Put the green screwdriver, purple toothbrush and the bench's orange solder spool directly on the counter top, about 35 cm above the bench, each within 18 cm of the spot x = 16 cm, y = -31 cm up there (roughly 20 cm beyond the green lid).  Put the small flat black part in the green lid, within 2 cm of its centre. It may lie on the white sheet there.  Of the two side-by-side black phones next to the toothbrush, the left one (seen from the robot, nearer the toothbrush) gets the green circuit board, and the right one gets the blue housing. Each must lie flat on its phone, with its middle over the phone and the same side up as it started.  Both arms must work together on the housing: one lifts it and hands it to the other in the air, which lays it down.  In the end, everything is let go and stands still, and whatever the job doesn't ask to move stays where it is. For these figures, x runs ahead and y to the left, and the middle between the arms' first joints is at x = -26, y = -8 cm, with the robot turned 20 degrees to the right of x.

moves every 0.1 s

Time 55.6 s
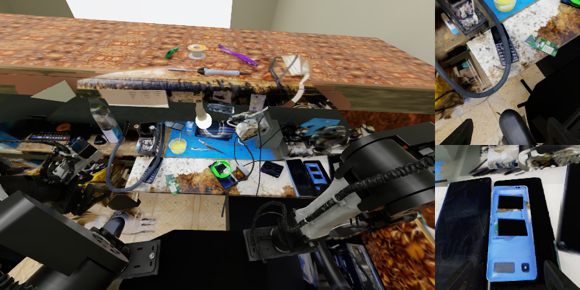C549 R603633321496565576600506500071 L427604303533580550583500444075

R494473494490499502500
R489465493488498502500
R471473490479496501494
R454485486472495501494
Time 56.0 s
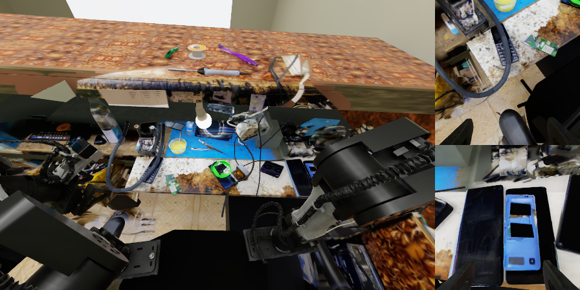C549 R597624320494572569600505504068 L427604303533580550583500444075

R439491485466495500491
R435494482464497499494
R438494484469499497493
R446495485474502496500
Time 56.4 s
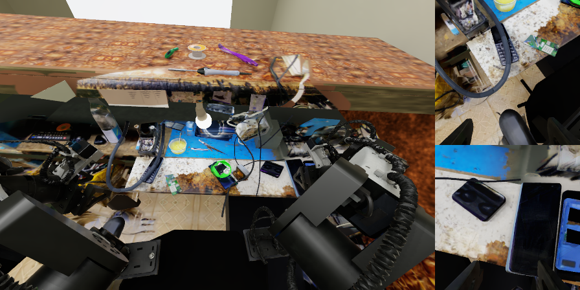C549 R575618321488588547598503519058 L427604303533580550583500444075

R455495488479504495495
R461493492483504493500
R465490496488505492500
R468486500493505492500
